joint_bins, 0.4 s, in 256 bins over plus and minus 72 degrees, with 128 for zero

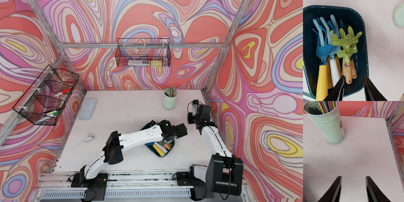R joints -8 71 44 -16 -7 -8, 356 -334 162, 74 2 -68, 4 -100 1, 44. L joints -72 135 131 -79 -26 -111, 219 -130 133, 43 4 -90, 59 -76 25, 37. Camera -126 -54 899, 64 -1 -77, -1 -100 0

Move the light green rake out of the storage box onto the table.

128 128 128 128 128 128 113 126 130 117 138 127 123 97
